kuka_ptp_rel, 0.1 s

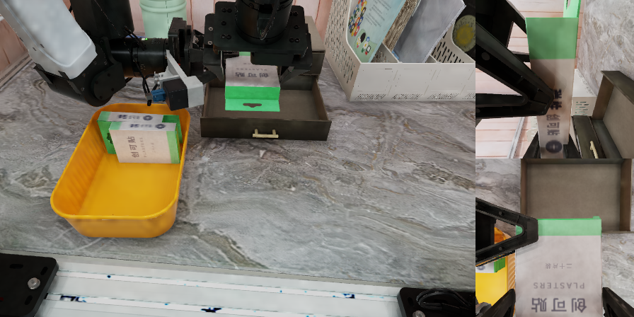R joints 58 98 86 -62 20 51, 245 -15 171, 41 6 -91, 8 -100 -3, 79. L joints -23 109 37 72 62 90, 302 16 160, 9 -100 -1, -1 1 -100, 17. Camera -163 -16 397, 73 3 -69, 7 -100 3

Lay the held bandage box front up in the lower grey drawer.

R: PTP_REL {A1 0.02, A2 0.19, A3 0.23, A4 -0.23, A5 0.04, A6 0.04}
R: GRIP(71.9)
L: GRIP(13.6)
